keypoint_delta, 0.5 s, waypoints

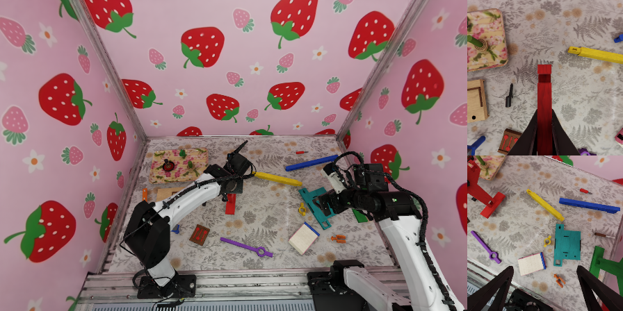R 325 651 344, -25 82 51, 90 0 44, 95. L -11 733 438, 6 88 48, 100 -2 -8, 16. Camera 893, 0 78 63, 100 0 0

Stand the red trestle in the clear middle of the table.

R500500500 L504523489474497509506496504
